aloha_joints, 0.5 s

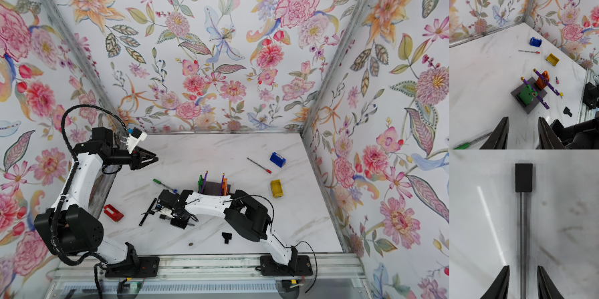R joints 67 125 94 -44 -2 -7, 180 135 35, 7 24 -97, 96 -27 0, 31. L joints 11 89 86 -66 60 41, 342 222 292, 34 -81 -48, -76 -54 36, 33. Camera -120 -61 901, 64 0 -77, -1 -100 0
[0.187, 1.553, 1.507, -1.145, 1.039, 0.709, 0.36, 1.168, 2.183, 1.642, -0.775, -0.030, -0.128, 0.33]

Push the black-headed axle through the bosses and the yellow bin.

[0.187, 1.553, 1.507, -1.145, 1.039, 0.709, 0.36, 1.172, 2.221, 1.634, -0.718, -0.029, -0.124, 0.33]
